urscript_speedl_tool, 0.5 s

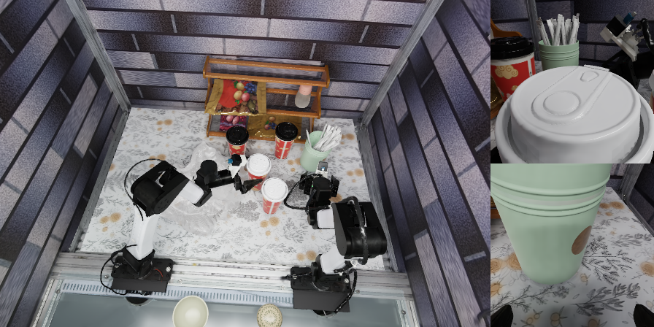R 316 922 514, 27 40 88, 96 -12 -25, 95. L 56 868 509, 96 2 29, 29 0 -96, 95. Camera 1002, 2 85 53, 100 -2 0

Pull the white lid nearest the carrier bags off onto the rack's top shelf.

speedl(in_tool([0.000, 0.000, 0.000, 0.00, 0.00, 0.00]), a=5) # right
rq_move(0) # right
speedl(in_tool([0.000, -0.001, -0.001, 0.00, 0.00, 0.00]), a=5) # left
rq_move(0) # left
